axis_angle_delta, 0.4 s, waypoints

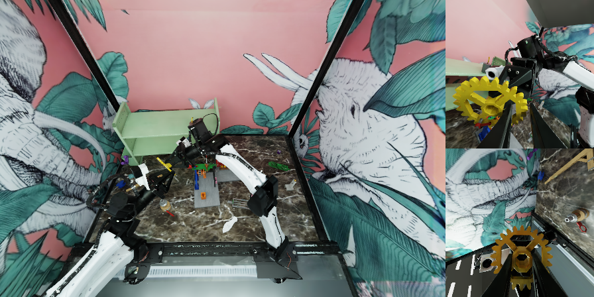R 278 156 320, -26 88 -39, -8 -42 -90, 28. L 233 146 323, 72 -66 21, -69 -63 36, 26. Camera -106 -46 891, 63 -2 -77, -1 -100 2

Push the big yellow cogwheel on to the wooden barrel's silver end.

right position: 0.0 0.0 0.0; gripper: 0.0
left position: -0.6 0.5 0.3; rotation: -0.28 -0.87 0.40 0.8; gripper: 2.4
